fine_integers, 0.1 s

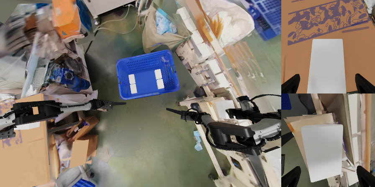R 97 -640 1011, 22 -22 -95, 24 -93 28, 94. L -196 878 1135, -16 66 -73, 98 20 -4, 94. Camera 67 8 1631, 11 8 -99, 13 -99 -6
9675,-63964,101053,28447,3901,2795,9400,-19641,87822,113480,-15867,-19051,-5799,9400

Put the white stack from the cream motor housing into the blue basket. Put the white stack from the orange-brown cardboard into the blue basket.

9636,-64020,101032,28446,3924,2762,9400,-19689,87773,113134,-15902,-19144,-5749,9400
